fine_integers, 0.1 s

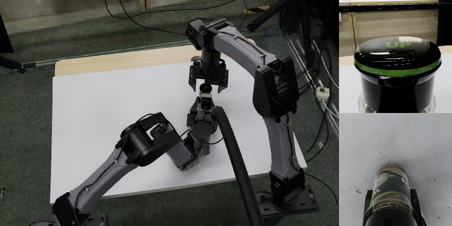R 368 -146 106, -1 -1 -100, -26 -97 1, 74. L 363 -140 44, 97 -24 3, -24 -97 -1, 41. Camera -343 84 1043, 56 -8 -83, -14 -99 1
36753,-14596,10581,31011,-4045,-101,7396,36289,-14033,4372,20592,-2625,21352,4077

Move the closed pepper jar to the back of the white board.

36752,-14605,10576,31014,-4062,-88,7426,36158,-14293,4371,20423,-2758,21140,0
